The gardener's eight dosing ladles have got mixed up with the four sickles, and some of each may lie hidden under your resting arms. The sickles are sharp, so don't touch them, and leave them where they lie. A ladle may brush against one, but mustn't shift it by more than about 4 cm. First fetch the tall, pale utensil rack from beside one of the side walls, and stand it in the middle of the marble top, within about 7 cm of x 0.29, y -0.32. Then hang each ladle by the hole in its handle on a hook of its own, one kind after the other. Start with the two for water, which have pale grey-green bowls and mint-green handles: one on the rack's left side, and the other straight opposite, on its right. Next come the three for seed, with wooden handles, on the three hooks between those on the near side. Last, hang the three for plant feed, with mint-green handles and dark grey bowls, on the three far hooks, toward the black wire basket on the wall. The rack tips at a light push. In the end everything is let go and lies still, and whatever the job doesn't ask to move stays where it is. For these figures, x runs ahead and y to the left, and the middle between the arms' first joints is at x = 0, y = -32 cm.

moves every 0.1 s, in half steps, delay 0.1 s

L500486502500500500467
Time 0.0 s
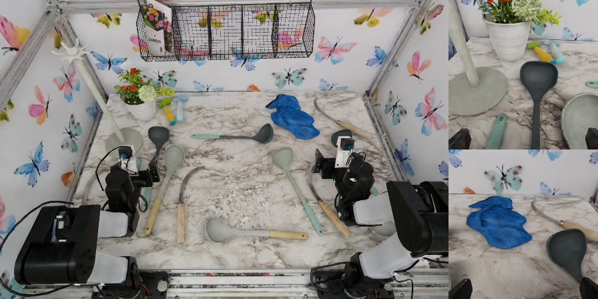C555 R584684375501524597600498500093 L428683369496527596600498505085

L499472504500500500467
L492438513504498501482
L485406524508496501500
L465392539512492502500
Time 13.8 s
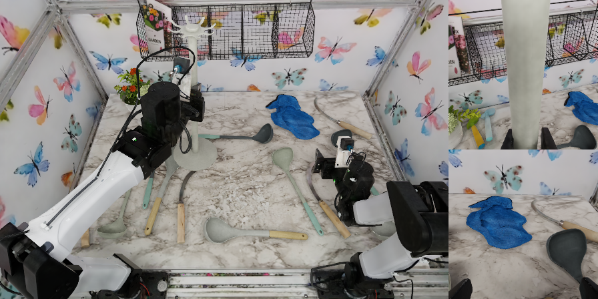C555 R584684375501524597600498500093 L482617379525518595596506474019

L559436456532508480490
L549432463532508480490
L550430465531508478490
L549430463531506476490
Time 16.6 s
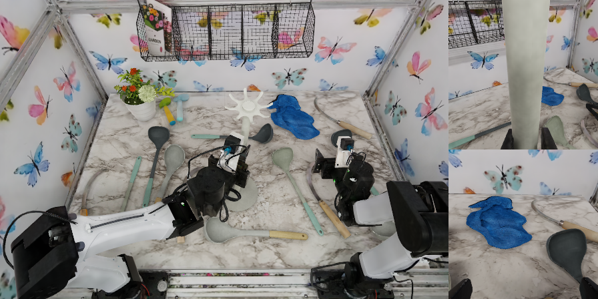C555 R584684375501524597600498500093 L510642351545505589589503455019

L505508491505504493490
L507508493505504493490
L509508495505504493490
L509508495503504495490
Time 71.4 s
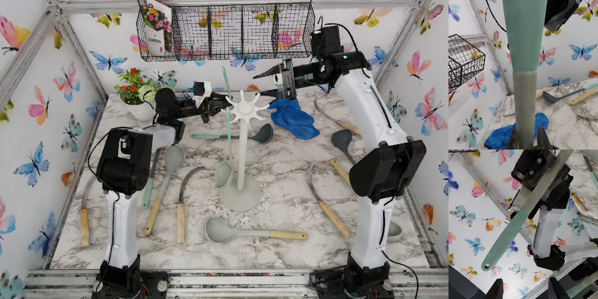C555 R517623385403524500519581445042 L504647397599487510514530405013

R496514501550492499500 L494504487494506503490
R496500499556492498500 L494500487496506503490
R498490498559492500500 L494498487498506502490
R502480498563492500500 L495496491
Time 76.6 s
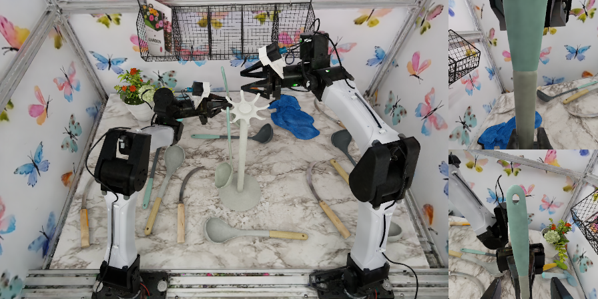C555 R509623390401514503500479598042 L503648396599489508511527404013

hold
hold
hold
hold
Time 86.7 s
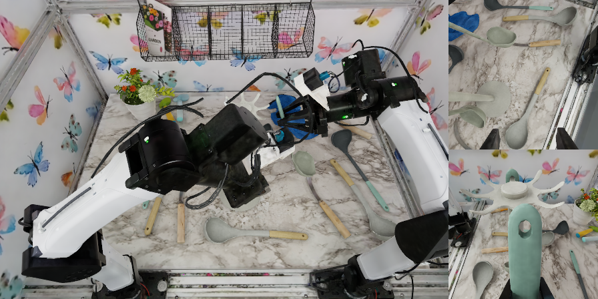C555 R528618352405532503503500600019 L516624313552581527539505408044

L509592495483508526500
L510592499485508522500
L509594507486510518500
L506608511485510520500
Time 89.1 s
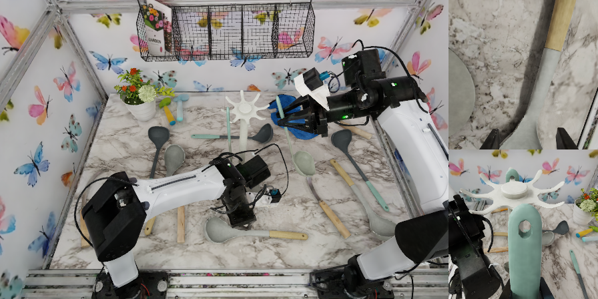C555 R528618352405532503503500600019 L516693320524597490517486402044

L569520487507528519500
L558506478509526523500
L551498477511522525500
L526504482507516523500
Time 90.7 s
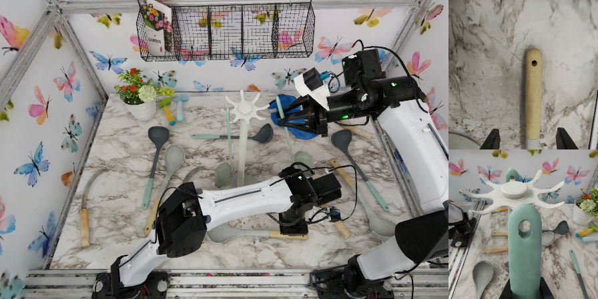C555 R528618352405532503503500600019 L545691313514599503494504400044

L487530494500500514500
L485528496500500512500
L483526496500500512500
L483526496500500512500
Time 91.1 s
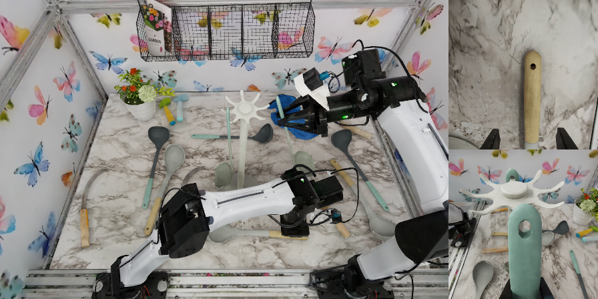C555 R528618352405532503503500600019 L546692313514599503494504400044

L481526494500500514500
L483526494500500512500
L487520496499500510500
L490510497499500506500
L492504499
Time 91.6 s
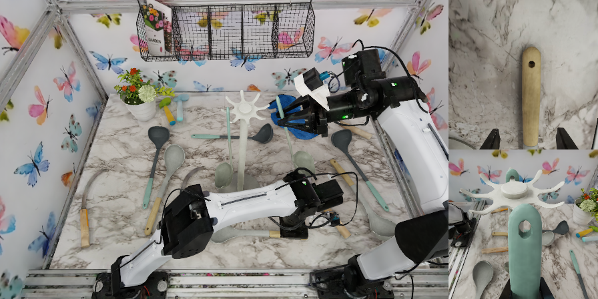C555 R528618352405532503503500600019 L544695313509600503493504400044

hold
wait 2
R494504499498496500490
R486506498498494500490
R480512499496492499490
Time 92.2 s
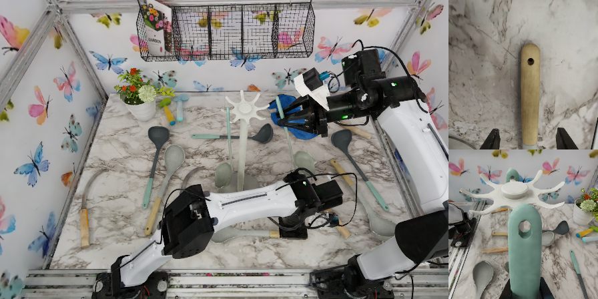C555 R527618351405532503503499600019 L544695313509600503493504400044

R480516499494492499490
R487516506494494499490
R493514509494498499490
R497512510
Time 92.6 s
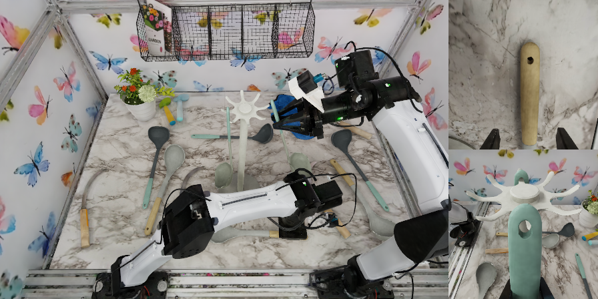C555 R525619350405533499499500600019 L544695313508600503493503400044

R497508508
R495510509
R493512507494498499490
R491512507494498499490
R493510505
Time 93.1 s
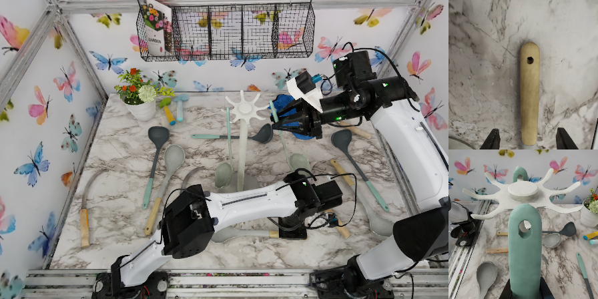C555 R524620350406533498499502600019 L543695313508600503493503400044

R494506503498498500490
R494504501
R492506501496496501490
R490508501
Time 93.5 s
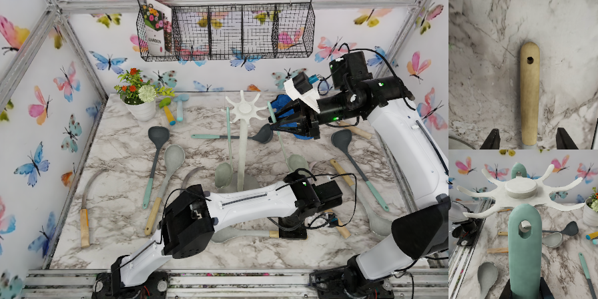C555 R523621350406533497498502600019 L543695313508600503493503400044

R488512500494496499490
R488510500494496499490
R490510499496496499490
R492510501494496499490
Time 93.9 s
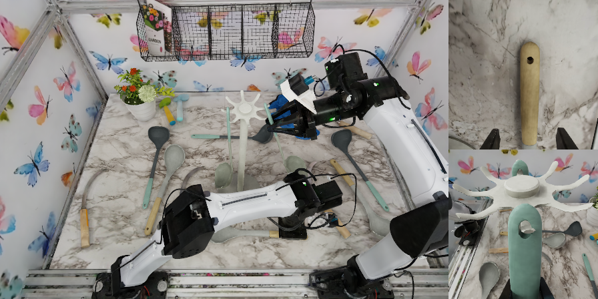C555 R522623350406533494496504600019 L543695313508600503493503400044

R494506501
hold
hold
hold
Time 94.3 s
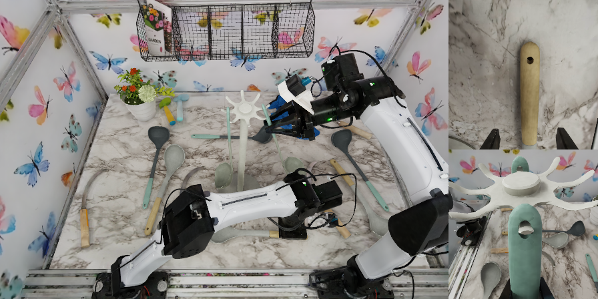C555 R521623350406533493495505600019 L543695313508600503493503400044

R500502502500500500515
R500502500500500500515
R500502500500500500514
hold
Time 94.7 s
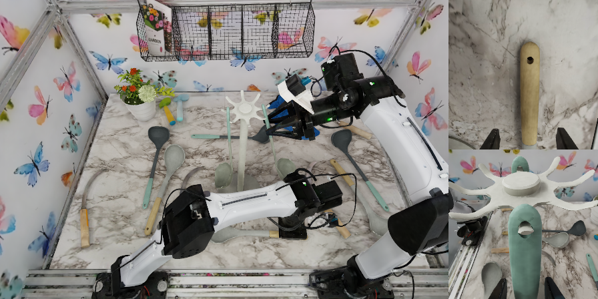C555 R521623350406533493495506600033 L543695313508600503493503400044

hold
hold
hold
hold
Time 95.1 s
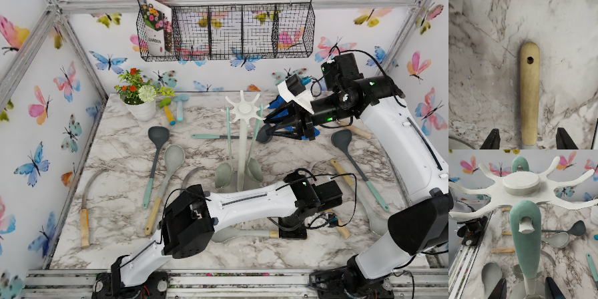C555 R521623350406533493495506600033 L543695313508600503493503400044

R512500502
R525498505500502498500
R554506511495510493500
R577512514492516487500
R582532513487526480500
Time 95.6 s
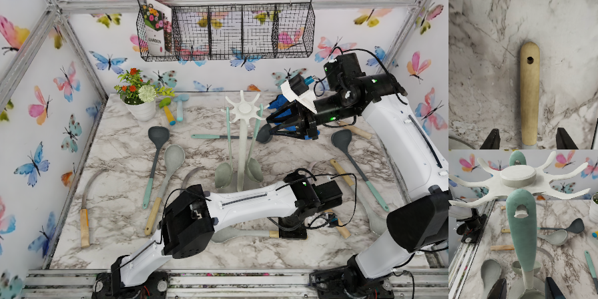C555 R527624352406535496498506600033 L543695313508600503493503400044

R576552510484530472500
R568568507481534466511
R567568505481536464511
R572562506483540464506
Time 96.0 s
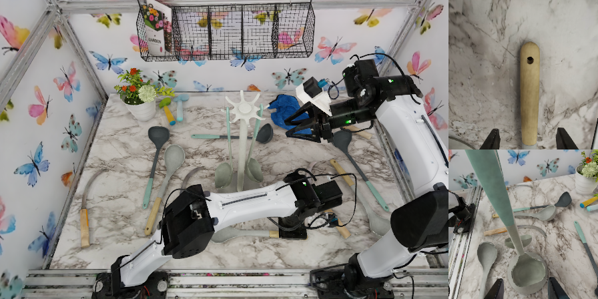C555 R537633354412547505513515598043 L543695313508600503493503400044

R578560512485542464500
R582562513483542464500
R585560515483542462500
R586562513483542462500
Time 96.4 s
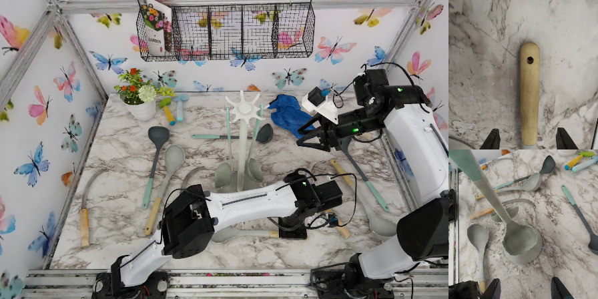C555 R549644356424563516536521591043 L543695313508600503493503400044

R586562511483542462500
R588562508483544462500
R586562509483544462500
R565542505490532471500
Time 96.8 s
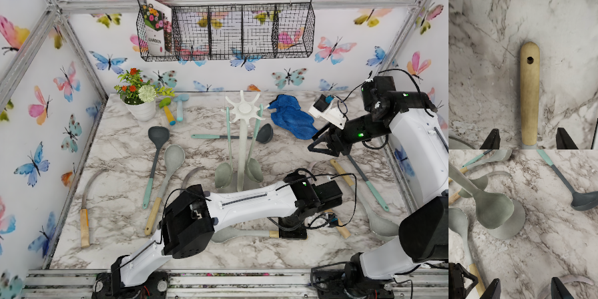C555 R559653357438575520553522582043 L543695313508600503493503400044

R566542507490534471500
R572544506490536471500
R559536504493530477500
R565540505492532473500
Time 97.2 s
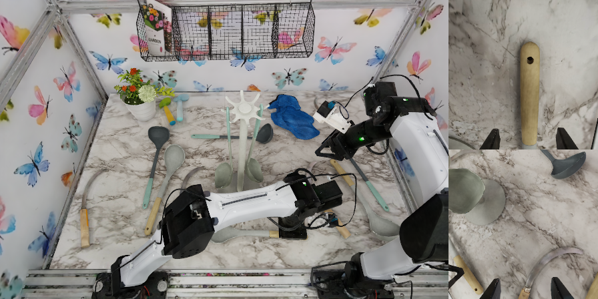C555 R567661358450584522566521572043 L543695313508600503493503400044

R570544509492534471500
R561536506495530475500
R569542505492534473500
R574546508490536471500
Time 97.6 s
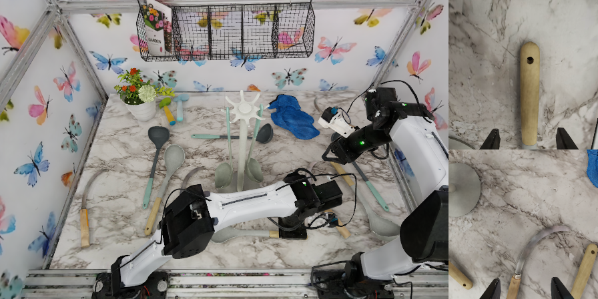C555 R574667359462590523576516563043 L543695313508600503493503400044

R563538506491530475500
R570544507488534473500
R577554504486536470500
R565548501489532475500
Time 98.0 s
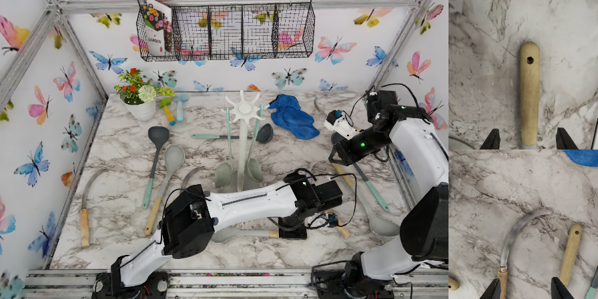C555 R582673359475594523585510552043 L543695313508600503493503400044

R569552501486534474500
R573550502488536471500
R565544503491530475500
R559548500491528477500
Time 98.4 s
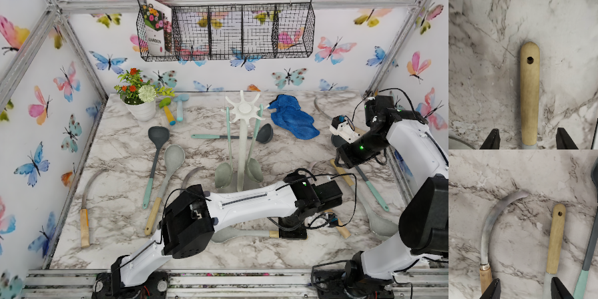C555 R590681360489598518592503539043 L543695313508600503493503400044

R551546501493524479500
R547546502493522481500
R543542502496520482500
R537528503498516486500
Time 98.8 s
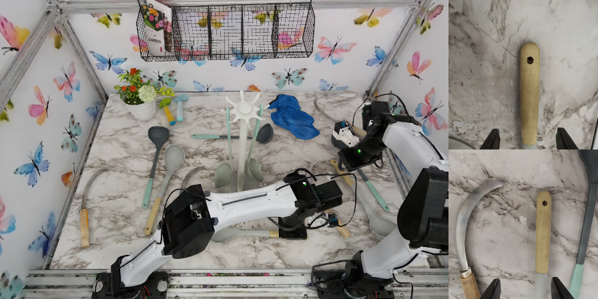C555 R594687360496599516594498534043 L543695313508600503493503400044

R529524502499512490500
R525522503499510492500
R522526499497510492500
R522526497497510492500
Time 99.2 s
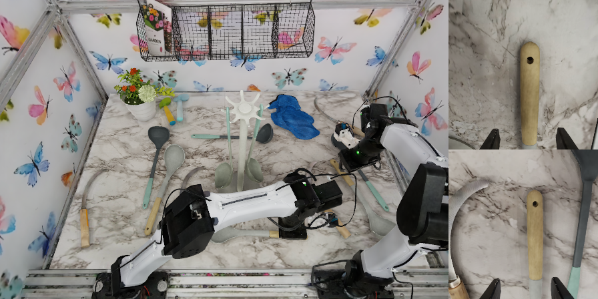C555 R595691361499599516595496531043 L543695313508600503493503400044

R520524497499508492500
R520524497499508492500
R520520497499508494500
R520514497499508494500
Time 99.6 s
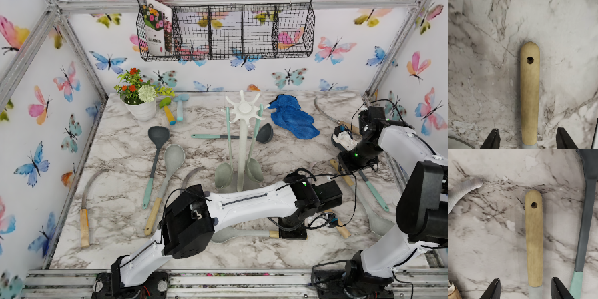C555 R596693361500599516595496531043 L543695313508600503493503400044

R518510498499508494500
R518508496497508494500
R515506494497508494500
R515506494497508494500
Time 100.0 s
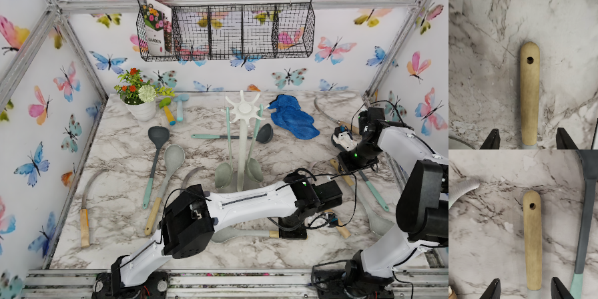C555 R596694361500599516595495530043 L543695313508600503493503400044

R513506494497506496500
R509504495
R506502497
hold
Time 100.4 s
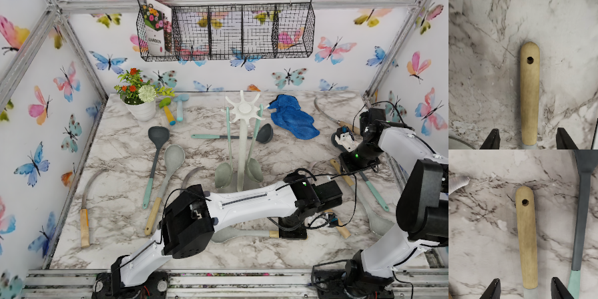C555 R598694361502599515596494528043 L543695313508600503493503400044

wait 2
L502512498498498502500
L503524495499498504500
L503540494497496508500
L503552494497496510500
L505560493496496513500
L505560493496496513500
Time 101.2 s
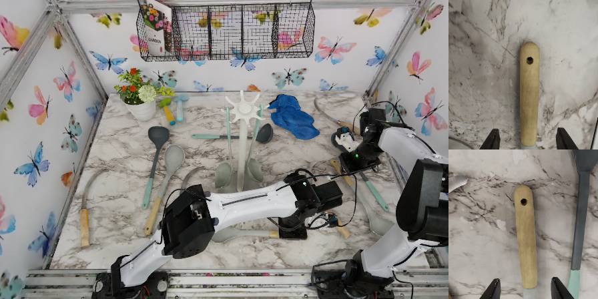C555 R598694361502599515596494527043 L544698312507600502494503400044

L505558495495496511500
L501550496497498510500
L503548495497498508500
L504550497497498508500
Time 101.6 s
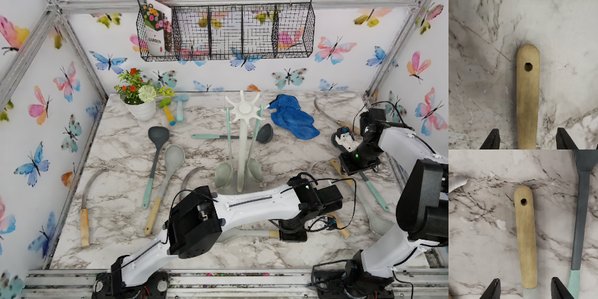C555 R598694361502599515596494527043 L544701312504600502495502400044

L504552497497498508500
L504552497497498510500
L504546497497498508500
L504540497497498508488
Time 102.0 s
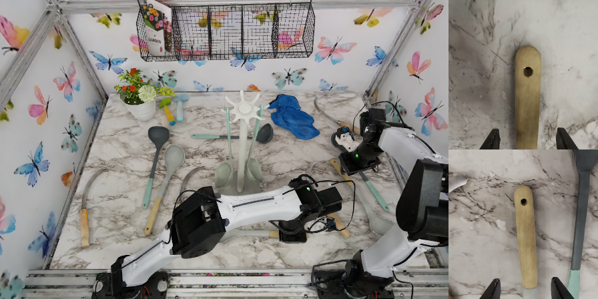C555 R598694361502599515596494527043 L544703312503600501495501400042

L501534496497498506488
L501532496497498506493
L499534496497498508500
L499534496499498508500
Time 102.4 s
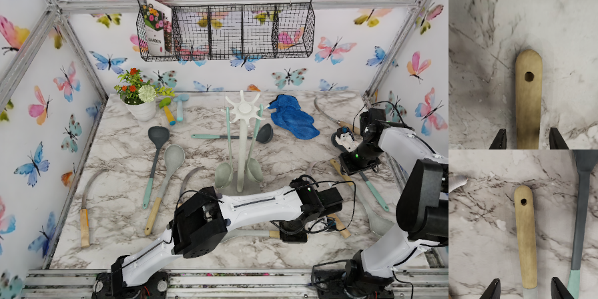C555 R598694361502599515596494527043 L545705312503600501495501400033

L495530497499498506500
L493520495499500506467
L495506497498500502467
L496504501500500502480
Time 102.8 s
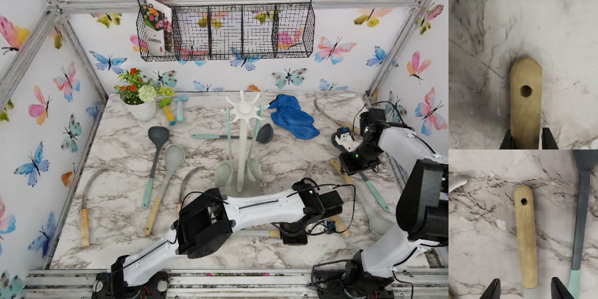C555 R598694361502599515596494527043 L545707311501600500495500400021

L496504501500500502480
L496504501500500502480
L496504501
L496504501
L496504501
L496504501
L496504501
L496504501
L496504501
L496504501
L496504501
L498504498
L498502498
L498502498
L498502500
L498502500
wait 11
L498492500
L500484500
L500464500
L500446502500498498490
L497414505503494494490
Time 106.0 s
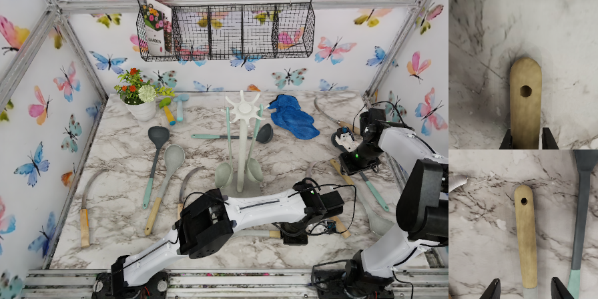C555 R598694361502599515596494527043 L544707311498600500495500400021

L497384508506492487490
L496346517512486472490
L504354516512488468490
L499324522517484459490
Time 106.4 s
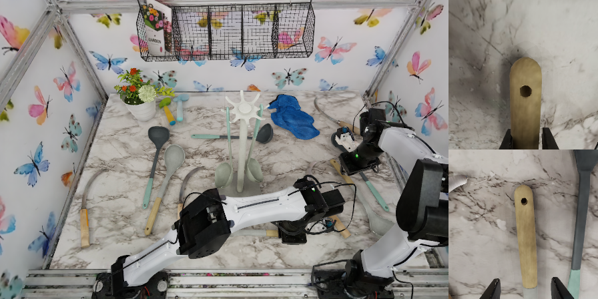C555 R598694361502599515596494527043 L541696311499600502500502400021

L503358520515488464490
L487354526517482461490
L480342529520476455490
L490362528518480457490
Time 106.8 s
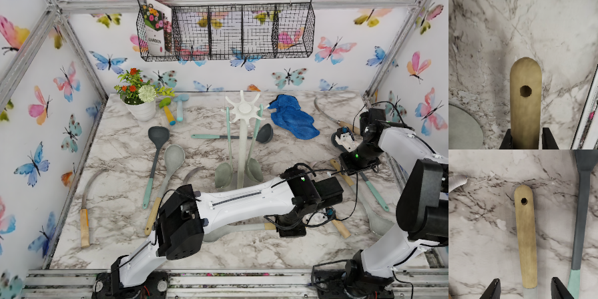C555 R598694361502599515596494527043 L536683313507599508509507401021

L490336530521478449490
L486328530525476446490
L487362526520482455490
L477348527522480451490
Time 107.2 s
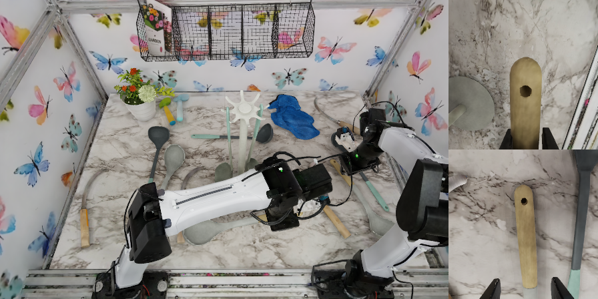C555 R598694361502599515596494527043 L532667315520597517519513403021

L470338530525476446490
L456326532526472440490
L471348526523478446490
L467344527525478444490
